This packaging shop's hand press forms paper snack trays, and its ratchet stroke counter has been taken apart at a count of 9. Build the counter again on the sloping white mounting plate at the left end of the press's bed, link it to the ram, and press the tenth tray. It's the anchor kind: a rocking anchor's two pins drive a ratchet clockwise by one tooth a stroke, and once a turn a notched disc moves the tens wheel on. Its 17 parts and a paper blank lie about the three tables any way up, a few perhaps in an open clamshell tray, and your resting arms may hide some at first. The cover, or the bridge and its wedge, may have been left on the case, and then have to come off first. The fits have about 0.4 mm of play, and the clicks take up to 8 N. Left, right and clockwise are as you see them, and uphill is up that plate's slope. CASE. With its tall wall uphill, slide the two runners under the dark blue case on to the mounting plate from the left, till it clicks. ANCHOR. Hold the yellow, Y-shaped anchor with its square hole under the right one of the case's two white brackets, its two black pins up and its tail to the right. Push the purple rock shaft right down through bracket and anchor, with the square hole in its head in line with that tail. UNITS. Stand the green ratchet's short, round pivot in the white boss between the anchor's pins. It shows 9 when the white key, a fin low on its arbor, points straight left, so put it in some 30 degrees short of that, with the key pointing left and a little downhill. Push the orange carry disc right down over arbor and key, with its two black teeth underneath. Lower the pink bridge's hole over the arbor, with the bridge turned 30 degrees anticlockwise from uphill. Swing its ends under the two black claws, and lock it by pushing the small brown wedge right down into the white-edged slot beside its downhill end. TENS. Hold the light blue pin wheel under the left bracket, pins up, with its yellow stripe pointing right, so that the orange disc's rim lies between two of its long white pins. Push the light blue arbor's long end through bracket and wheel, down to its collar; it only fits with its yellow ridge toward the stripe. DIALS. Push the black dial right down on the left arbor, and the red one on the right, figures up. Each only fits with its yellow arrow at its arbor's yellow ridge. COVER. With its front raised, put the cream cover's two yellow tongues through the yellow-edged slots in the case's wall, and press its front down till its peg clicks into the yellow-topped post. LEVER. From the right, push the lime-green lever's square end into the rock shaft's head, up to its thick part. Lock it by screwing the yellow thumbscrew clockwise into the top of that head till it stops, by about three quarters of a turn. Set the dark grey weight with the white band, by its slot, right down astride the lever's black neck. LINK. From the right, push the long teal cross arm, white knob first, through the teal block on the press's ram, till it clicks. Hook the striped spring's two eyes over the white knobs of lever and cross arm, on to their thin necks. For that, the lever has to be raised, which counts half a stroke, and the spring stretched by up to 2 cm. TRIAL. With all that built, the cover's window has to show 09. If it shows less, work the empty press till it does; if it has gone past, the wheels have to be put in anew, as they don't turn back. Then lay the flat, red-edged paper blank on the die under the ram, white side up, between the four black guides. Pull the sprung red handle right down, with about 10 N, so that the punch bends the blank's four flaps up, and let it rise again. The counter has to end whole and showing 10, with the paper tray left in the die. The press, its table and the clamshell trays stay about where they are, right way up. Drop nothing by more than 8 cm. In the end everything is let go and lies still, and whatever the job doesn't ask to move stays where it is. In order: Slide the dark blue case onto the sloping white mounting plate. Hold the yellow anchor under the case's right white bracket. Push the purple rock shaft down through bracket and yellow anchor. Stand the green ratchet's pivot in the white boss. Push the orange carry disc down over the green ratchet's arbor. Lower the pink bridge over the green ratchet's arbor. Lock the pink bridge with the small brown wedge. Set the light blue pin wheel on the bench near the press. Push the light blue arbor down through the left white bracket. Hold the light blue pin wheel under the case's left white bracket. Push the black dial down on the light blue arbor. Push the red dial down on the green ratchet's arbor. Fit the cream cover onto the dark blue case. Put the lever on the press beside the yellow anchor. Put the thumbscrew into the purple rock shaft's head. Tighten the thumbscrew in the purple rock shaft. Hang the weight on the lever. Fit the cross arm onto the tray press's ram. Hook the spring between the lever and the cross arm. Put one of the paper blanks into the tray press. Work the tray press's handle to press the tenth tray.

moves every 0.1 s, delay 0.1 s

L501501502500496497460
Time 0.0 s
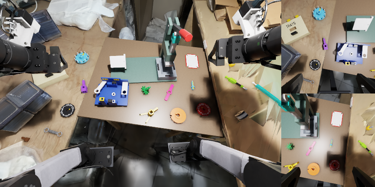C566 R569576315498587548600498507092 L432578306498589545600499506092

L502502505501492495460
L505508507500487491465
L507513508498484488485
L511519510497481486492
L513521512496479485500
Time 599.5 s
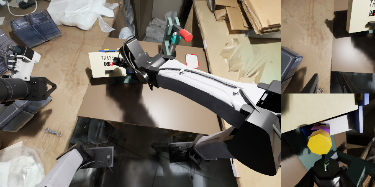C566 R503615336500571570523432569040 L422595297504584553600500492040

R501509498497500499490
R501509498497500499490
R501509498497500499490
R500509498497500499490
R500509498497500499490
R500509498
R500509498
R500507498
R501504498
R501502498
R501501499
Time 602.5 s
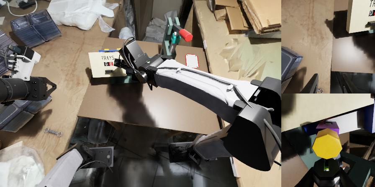C566 R503618336501574568523434571040 L422595297504584553600500492040

R495499502
R496498501
R497498501
R498498501
R498498501
R498498501
R498498501
R498498501
R498498501
R498498501
R498498501
R499499501
R499499501
R499499501
R499498501
R499498501
R499498501
R499498501
hold
R499498501
R498497500
R498497500
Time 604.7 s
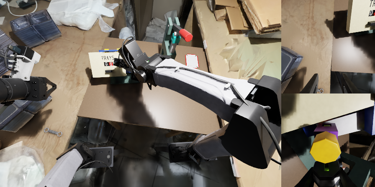C566 R503618337502574568523434571040 L422595298504584553600500492040

R499497500
R500498499
R500497499
R500498499
R500498499
R500498499
R500498499
R500498499
R500498499
R500498499
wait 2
R496497501502498502490
R492496503504496505490
R492496504505494507490
R492497504506494509490
R492497504506493511490
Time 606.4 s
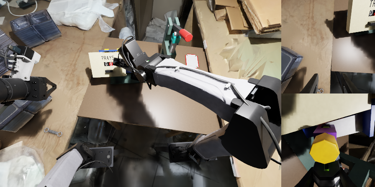C566 R502618337501573568522433571040 L422595298504584553600500492040

R492495503506492512490
R492495502506491513490
R491495503505490513490
R492496503505490512490
R494497503505491511490
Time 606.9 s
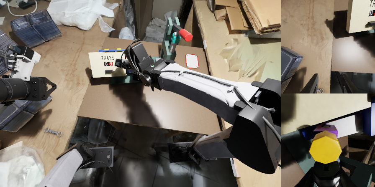C566 R503620338493570571523432570040 L422595298504584553600500492040

R495498503504492510490
R496498502504494508490
R496497501503494507490
R498498500502496506490
R500500499501497505490
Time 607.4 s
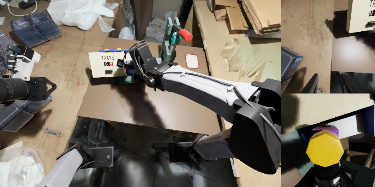C566 R503621339488569571524432570040 L422595298504584553600500492040

R501501499501497505490
R501501499501497504490
R501501499502498504490
R501500498502498504490
R501500498502498504490
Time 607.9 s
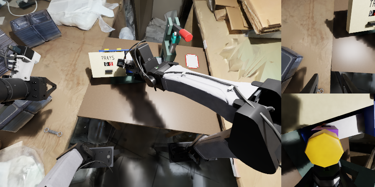C566 R503621340487569571524433570040 L422595298504584553600500492040

R501500498502498504490
R501500498501498504490
R501499498501498503490
R501498497
R501499498
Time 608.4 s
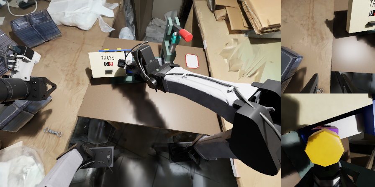C566 R502622340484568572525433569040 L422595298504584553600500492040

R501499498
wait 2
R500500501500499500490
R498500503501499501490
R497501505
R496503506
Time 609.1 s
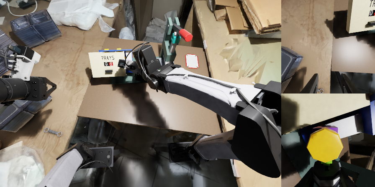C566 R502621339482567572525433570040 L422595298504584553600500492040

R496504507
R496506508501499501490
R497508507500499500490
R498510507499500500490
R498510506
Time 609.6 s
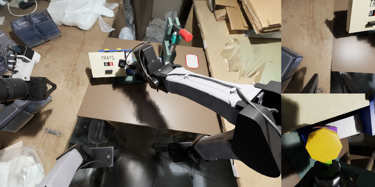C566 R503621340481567571524433570040 L422595298504584553600500492040

R498510506
R498509506
R498509506
R498509506
R498508505
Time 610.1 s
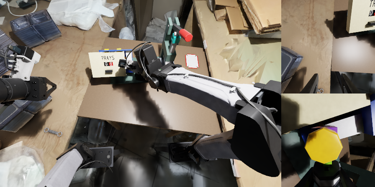C566 R502622340481568571524433570040 L422595298504584553600500492040

R498505504
R499503501
hold
hold
R501501501500501499514
R501501501500501499514
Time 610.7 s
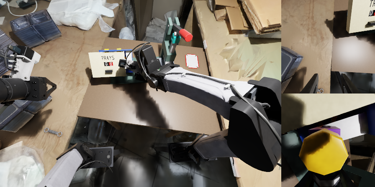C566 R502624341481567571525433570040 L422595298504584553600500492040

R500501501500501499513
R502502498
R502504497
R502504496
R505505493497501497500
R507505491496502497500
R508503483494501497500
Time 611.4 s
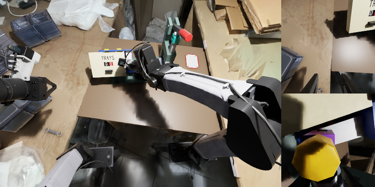C566 R502623342481566572526432569052 L422595298504584553600500492040

R508500476492500497500
R508490464490498500500
R508478455489496503500
R506466442486493507500
R504462435483491511500
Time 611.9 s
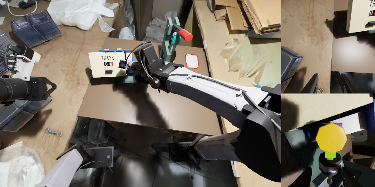C566 R503620335480571567524437574052 L422595298504584553600500492040

R506460430481490513500
R507458427480489515500
R510460423480489515500
R512462421480489515500
R516467419480490514500
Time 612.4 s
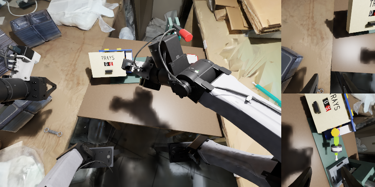C566 R504599314458573554525452584052 L422595298504584553600500492040

R518471418480490513500
R518479424481491511486
R517485432482492509486
R516489438483493508492
R513495451486495505500
